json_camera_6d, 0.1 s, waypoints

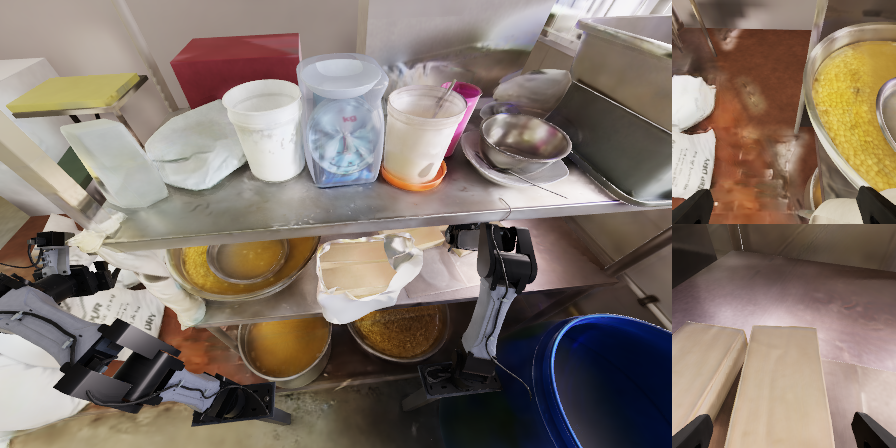R 552 22 952, 84 -7 54, 43 69 -59, 91. L -577 102 616, -6 -28 96, 99 -11 3, 92. Camera 827, -2 -65 -76
{"right": {"position": [0.552, 0.022, 0.952], "rotation": [0.328, -0.723, -0.608, 0.428, 0.687, -0.586], "gripper": 0.091}, "left": {"position": [-0.577, 0.102, 0.616], "rotation": [-0.095, -0.953, -0.289, 0.994, -0.107, 0.027], "gripper": 0.092}}

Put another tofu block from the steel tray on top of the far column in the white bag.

{"right": {"position": [0.555, 0.034, 0.960], "rotation": [0.334, -0.734, -0.592, 0.400, 0.679, -0.616], "gripper": 0.092}, "left": {"position": [-0.577, 0.102, 0.616], "rotation": [-0.095, -0.952, -0.290, 0.994, -0.107, 0.026], "gripper": 0.092}}
